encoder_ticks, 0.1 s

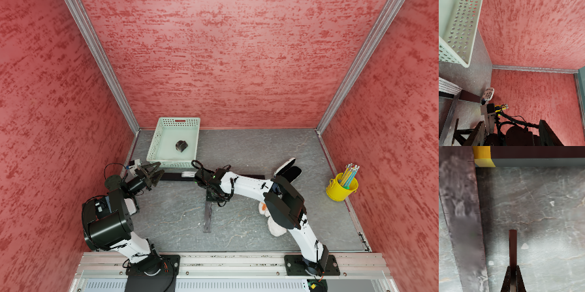R joints 57 128 99 -55 10 58, 271 56 36, 21 -1 -98, -2 -100 1, 6. L joints 29 93 24 69 75 -90, 336 306 188, 70 -72 0, 1 1 100, 54. Camera -118 47 899, 63 0 -78, 0 -100 0
2694,3500,3172,1420,2166,2706,6,2382,3102,2319,2828,2902,1019,54

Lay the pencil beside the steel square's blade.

2693,3510,3148,1457,2164,2703,0,2382,3102,2319,2828,2902,1019,55
